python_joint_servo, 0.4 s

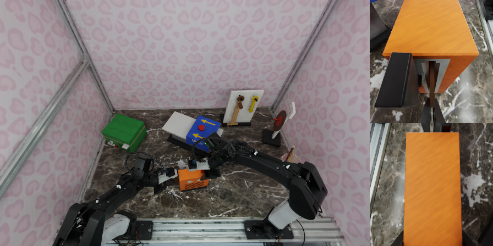R joints 42 92 69 -48 -24 -54, 212 -16 123, -8 50 -87, 99 17 1, 50. L joints -17 66 22 -13 47 49, 189 117 74, 14 -81 -57, -99 -16 -1, 4. Camera -111 64 887, 64 -1 -77, -1 -100 0
right.servo_j([0.729, 1.612, 1.204, -0.841, -0.416, -0.937])
right.gripper.move(0.050)
left.servo_j([-0.297, 1.153, 0.385, -0.219, 0.818, 0.861])
left.gripper.move(0.004)

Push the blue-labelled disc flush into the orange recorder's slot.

right.gripper.move(0.008)
left.servo_j([-0.377, 1.190, 0.388, -0.118, 0.766, 0.763])
left.gripper.move(0.000)
